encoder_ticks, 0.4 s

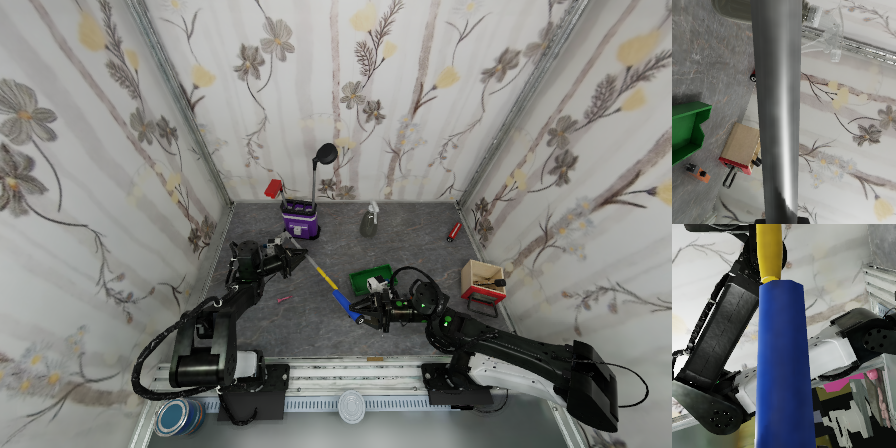R joints 54 55 26 25 -34 104, 115 16 259, 3 100 -7, -28 -6 -96, 24. L joints 1 80 31 32 59 -90, 332 167 193, 50 -85 -17, 29 -3 96, 11. Camera -112 73 897, 63 -2 -78, -1 -100 1
2667,2676,2348,2333,1665,3230,24,2063,2956,2401,2409,2723,1027,11

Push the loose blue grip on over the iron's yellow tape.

2636,2688,2352,2347,1633,3226,0,2063,2959,2406,2405,2739,1030,0
